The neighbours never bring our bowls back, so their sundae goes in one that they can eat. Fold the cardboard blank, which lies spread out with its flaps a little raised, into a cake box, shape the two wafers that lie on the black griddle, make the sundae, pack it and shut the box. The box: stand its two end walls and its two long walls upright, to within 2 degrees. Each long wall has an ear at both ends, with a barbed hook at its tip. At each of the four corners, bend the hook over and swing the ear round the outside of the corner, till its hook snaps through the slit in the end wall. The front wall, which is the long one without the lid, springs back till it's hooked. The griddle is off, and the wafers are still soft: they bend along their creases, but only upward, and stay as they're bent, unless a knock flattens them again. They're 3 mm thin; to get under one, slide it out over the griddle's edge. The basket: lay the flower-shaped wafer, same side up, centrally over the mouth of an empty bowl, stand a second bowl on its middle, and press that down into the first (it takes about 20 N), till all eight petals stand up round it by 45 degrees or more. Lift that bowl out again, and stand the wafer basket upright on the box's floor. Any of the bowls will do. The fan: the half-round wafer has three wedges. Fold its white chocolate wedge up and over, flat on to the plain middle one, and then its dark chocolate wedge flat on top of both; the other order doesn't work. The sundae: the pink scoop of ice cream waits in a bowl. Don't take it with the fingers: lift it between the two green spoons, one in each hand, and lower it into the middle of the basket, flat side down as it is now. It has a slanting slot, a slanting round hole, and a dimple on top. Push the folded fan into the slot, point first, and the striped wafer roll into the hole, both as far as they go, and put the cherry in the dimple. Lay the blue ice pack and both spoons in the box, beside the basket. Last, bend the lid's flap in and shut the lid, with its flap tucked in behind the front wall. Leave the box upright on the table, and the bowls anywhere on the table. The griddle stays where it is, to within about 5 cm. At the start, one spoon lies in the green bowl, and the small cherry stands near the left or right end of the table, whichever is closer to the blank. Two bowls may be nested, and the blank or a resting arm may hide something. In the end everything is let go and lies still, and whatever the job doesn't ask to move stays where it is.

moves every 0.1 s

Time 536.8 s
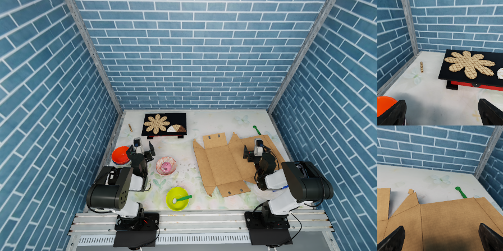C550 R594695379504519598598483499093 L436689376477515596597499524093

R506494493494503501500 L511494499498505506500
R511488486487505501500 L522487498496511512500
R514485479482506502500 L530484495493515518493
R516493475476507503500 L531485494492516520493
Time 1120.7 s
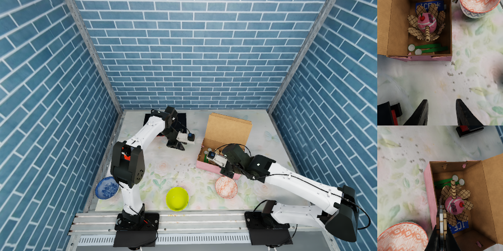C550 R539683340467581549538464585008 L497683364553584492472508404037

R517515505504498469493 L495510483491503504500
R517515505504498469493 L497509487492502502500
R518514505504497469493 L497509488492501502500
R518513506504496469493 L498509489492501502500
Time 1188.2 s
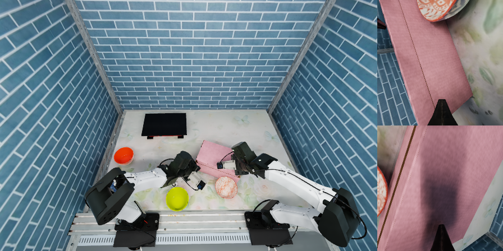C550 R561696347488587547489452587000 L517702344566563541451577459000

R503519497497500497500 L507491503502503498500
R503521495496500497500 L508491503502503498500
R505521494495500496500 L508492504502503498500
R506520492494500496500 L507493505501503498500
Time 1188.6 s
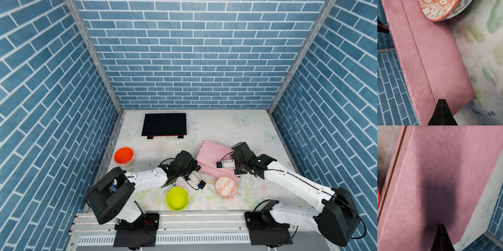C550 R560696349487586550490449585000 L518701345566563541452578459000

R505514492495500497500 L507493505501503499500
R503507492496499498500 L507492505502503498500
R503508492496499498500 L507492504502504499500
R503508492496499498500 L506494503501504499500
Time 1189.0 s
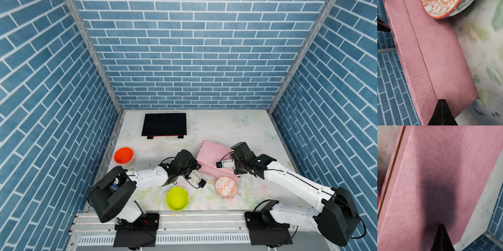C550 R560696349487586550490449585000 L519701346566562541452578460000

R504508492496499498500 L507494504501503499500
R504508492496499498500 L506495504501503499500
R504508493496500498500 L506495503501503499500
R503508493496499498500 L506494504501503499500
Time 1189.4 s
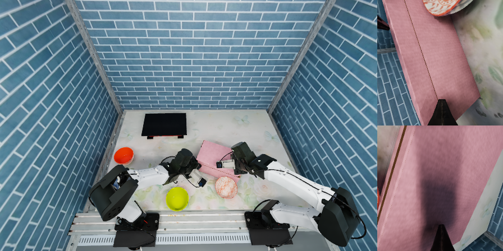C550 R560696349487586550490449585000 L519701347566562541452578460000

R503508493496499498500 L506493503501503499500
R503508493496499498500 L506494503501503499500
R505516492495500497500 L504495502501503499500
R507524490494500495500 L504494502
